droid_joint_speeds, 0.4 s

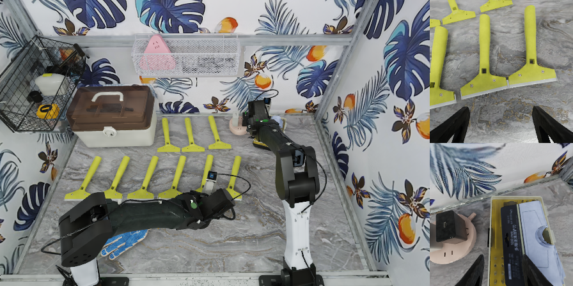R joints 9 128 102 -19 23 19, 593 -275 101, 70 -28 -66, -35 -94 4, 46. L joints -66 107 71 -26 -35 -43, 265 -48 80, 68 -11 -73, -22 -97 -5, 77. Camera -128 -61 883, 62 -1 -78, -1 -100 0

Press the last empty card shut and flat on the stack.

[0.07, -0.25, -0.11, -0.15, 0.06, 0.05, 0.50, 0.00, 0.00, 0.00, -0.01, 0.00, 0.00, 0.15]
